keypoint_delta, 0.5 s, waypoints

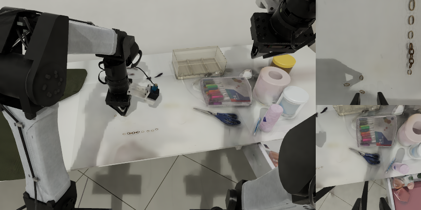R 221 266 400, -2 90 43, 100 2 1, 23. L -115 515 459, -1 100 0, -4 0 -100, 23. Camera 560, 0 73 68, 100 1 0

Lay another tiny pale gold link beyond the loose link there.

R499500501496501498505501499 L500532512493499496507499503
